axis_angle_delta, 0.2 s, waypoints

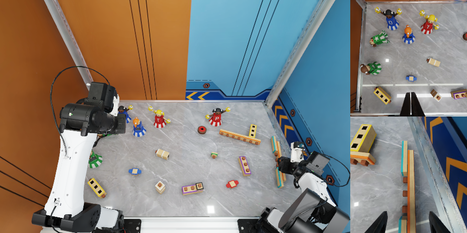R 266 -472 84, 69 -16 -71, -22 -98 0, 58. L 278 276 352, 53 0 -85, 0 -100 -1, 3. Camera -122 63 883, 64 0 -77, 0 -100 0

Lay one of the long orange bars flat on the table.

right position: 0.0 -0.3 -0.8; rotation: -0.68 -0.71 0.19 2.7; gripper: 5.9
left rotation: 0.54 0.76 -0.37 0.1; gripper: 0.3
